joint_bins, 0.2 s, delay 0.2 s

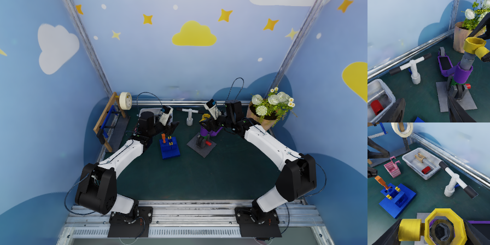R joints 23 90 77 -20 -23 -13, 403 -64 262, 56 66 -51, 75 -66 -2, 69. L joints -17 82 54 10 25 7, 402 106 254, 70 -66 -27, -68 -73 0, 57. Camera -142 54 870, 65 0 -76, 0 -100 0

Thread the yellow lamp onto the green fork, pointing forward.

128 128 125 131 128 128 167 128 128 128 128 128 128 157
